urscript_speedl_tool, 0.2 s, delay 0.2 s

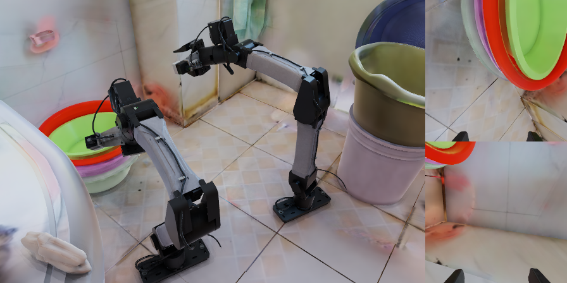R -106 483 1006, -85 33 41, -27 -94 20, 57. L -230 587 704, -30 77 57, -25 -64 73, 51. Camera 875, 0 64 77, 100 0 0

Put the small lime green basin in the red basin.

speedl(in_tool([0.000, 0.000, 0.000, 0.00, 0.00, 0.00]), a=5) # right
rq_move(93) # right
speedl(in_tool([-0.002, -0.003, -0.005, 0.00, 0.00, 0.00]), a=5) # left
rq_move(114) # left
